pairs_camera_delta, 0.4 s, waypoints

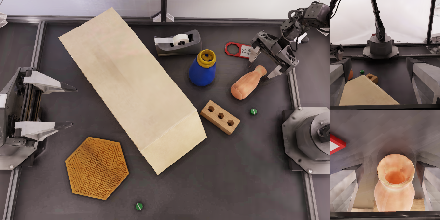R 307 -130 826, -37 57 74, 68 71 -21, 60. L -184 -7 479, 100 0 -5, -2 96 -29, 61. Camera 773, 1 -30 -95

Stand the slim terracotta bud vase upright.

R: position x=-1 y=+12 z=+2 rotation rx=-0.9 ry=+0.1 rz=-0.5 grip=+1 | L: position x=+0 y=+0 z=+0
